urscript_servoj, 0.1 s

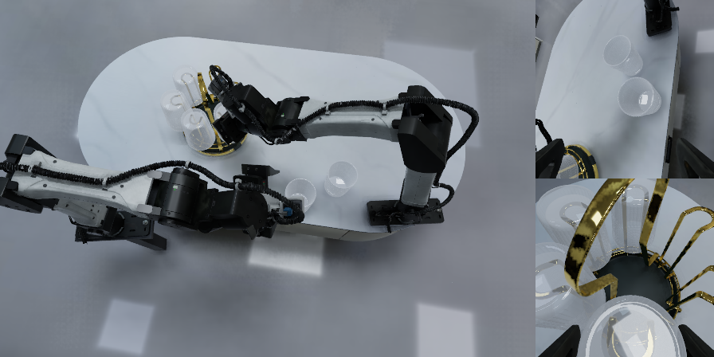R joints 68 108 81 -13 17 14, 239 70 158, 54 57 -62, 72 -69 -1, 79. L joints -101 95 85 -41 -29 11, -2 -42 229, 37 -64 -67, -87 1 -49, 93. Camera -196 -29 854, 35 0 -94, -4 -100 -2
servoj([1.1936, 1.8850, 1.4071, -0.2215, 0.3001, 0.2521]) # right
rq_move(40) # right
servoj([-1.7601, 1.6566, 1.4867, -0.7099, -0.5010, 0.1905]) # left
rq_move(2) # left

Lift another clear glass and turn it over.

servoj([1.1715, 1.7728, 1.4508, -0.3921, 0.2153, 0.3510]) # right
rq_move(42) # right
servoj([-1.6788, 1.7836, 1.6029, -0.8063, -0.3437, 0.1377]) # left
rq_move(1) # left
